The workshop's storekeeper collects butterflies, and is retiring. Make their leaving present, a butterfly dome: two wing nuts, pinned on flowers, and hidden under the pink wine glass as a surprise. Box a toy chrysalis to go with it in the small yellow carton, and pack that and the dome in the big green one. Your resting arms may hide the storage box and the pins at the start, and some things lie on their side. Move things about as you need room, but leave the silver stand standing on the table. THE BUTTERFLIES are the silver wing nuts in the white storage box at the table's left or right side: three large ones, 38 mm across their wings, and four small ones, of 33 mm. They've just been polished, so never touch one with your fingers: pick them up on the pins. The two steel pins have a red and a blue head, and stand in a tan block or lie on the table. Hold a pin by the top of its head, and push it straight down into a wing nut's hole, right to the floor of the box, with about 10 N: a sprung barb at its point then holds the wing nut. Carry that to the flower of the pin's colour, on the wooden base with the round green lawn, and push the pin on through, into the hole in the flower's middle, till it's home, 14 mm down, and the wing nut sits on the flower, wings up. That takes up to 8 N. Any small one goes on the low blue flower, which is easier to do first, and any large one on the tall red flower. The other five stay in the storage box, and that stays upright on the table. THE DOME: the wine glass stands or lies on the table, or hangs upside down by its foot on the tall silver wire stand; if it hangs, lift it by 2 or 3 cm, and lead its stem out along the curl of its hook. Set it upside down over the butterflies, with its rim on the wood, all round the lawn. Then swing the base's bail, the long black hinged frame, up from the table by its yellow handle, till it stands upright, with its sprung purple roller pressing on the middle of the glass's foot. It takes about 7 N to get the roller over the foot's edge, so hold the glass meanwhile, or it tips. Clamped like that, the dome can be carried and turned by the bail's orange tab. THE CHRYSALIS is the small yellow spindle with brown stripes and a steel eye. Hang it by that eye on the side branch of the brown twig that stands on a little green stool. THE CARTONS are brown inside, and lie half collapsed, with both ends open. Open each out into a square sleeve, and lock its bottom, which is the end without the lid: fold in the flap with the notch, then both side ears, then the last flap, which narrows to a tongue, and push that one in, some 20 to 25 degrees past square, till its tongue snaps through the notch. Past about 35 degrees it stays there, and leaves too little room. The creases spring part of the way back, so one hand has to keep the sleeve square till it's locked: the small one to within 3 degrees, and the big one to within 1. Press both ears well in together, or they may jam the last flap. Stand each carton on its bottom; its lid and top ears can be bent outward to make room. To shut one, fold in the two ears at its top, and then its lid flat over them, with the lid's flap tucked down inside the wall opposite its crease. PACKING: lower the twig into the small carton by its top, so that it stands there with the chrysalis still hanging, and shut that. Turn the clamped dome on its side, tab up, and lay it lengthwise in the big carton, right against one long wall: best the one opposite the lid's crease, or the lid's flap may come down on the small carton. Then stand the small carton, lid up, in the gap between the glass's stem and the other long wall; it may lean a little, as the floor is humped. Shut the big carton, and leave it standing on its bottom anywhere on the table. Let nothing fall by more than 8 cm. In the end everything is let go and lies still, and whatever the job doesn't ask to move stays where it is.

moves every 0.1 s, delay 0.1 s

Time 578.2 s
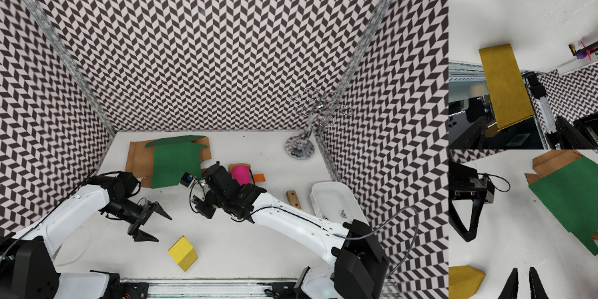C551 R470661325433568530541501591014 L448670303578561485545462581070

R467478528507498513500 L462509556540471506490
R466478528507498513500 L459508560542471506490
R468476526507497513500 L456507564544472507490
R471476523507497513500 L453504569547472508490
R475474519507497513500 L450503572541475508490
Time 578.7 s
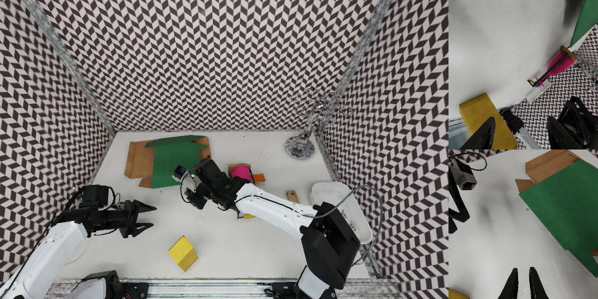C551 R463666333433567531542501591014 L434677317571559539517432571051

R477472515507497512500 L447500574535478509490
R481470511507496512500 L445499575527482509490
R483468508507496512500 L445502572521485509493
R485469506507496512500 L450506562517488508500
R486470505507497511500 L454501558518490509500
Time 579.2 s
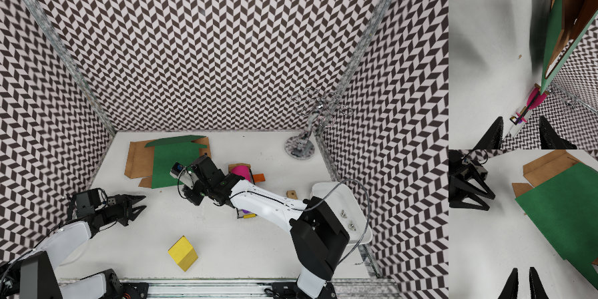C551 R461667336432566531542501591014 L418687336559553561503423564038

R486470505507497511500 L463496549518493510500
R486470505507497511500 L471495540516494510500
R486470505507497511500 L478489530514496509500
R486471505507497511500 L482486524513496508500
R486471505506497511500 L484485521512497508500
